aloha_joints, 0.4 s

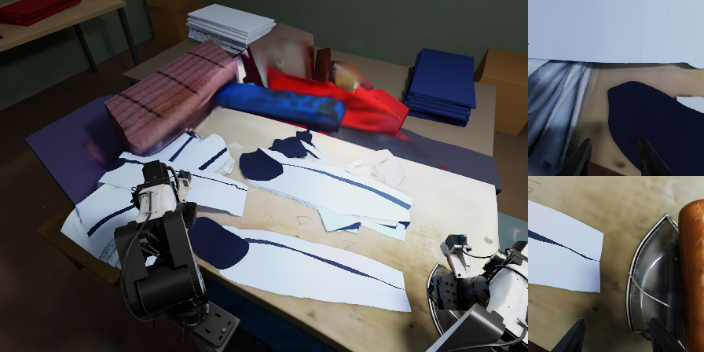R joints -21 82 58 -53 -18 -47, 284 -275 111, 31 21 -93, 46 -88 -4, 60. L joints 50 65 35 -39 12 27, 180 382 72, 39 15 -91, 36 -93 1, 45. Camera -157 -62 775, 61 34 -72, 49 -87 0
[0.876, 1.132, 0.616, -0.676, 0.213, 0.464, 0.47, -0.372, 1.429, 1.015, -0.933, -0.307, -0.816, 0.63]

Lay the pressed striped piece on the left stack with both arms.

[0.876, 1.132, 0.616, -0.676, 0.213, 0.464, 0.47, -0.226, 1.384, 0.879, -0.721, -0.247, -0.593, 0.53]
